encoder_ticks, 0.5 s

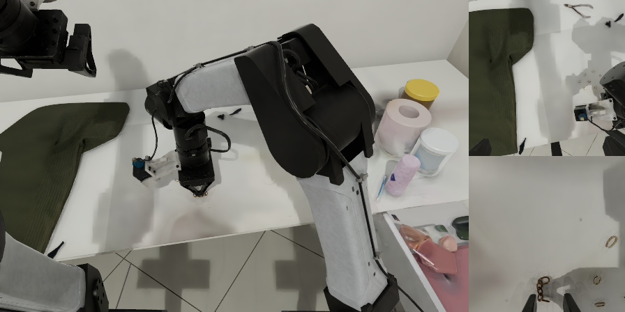R joints 43 117 84 -56 0 -58, 280 62 24, 1 0 -100, 98 18 1, 23. L joints 13 77 98 -83 7 12, 279 243 305, 48 -1 -88, -1 -100 0, 94. Camera -130 -22 560, 68 1 -73, 1 -100 -1
2539,3383,3006,1409,2053,1392,23,2198,2924,3167,1098,2124,2181,94

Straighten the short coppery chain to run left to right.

2542,3391,2981,1422,2051,1395,24,2198,2924,3167,1098,2124,2181,95
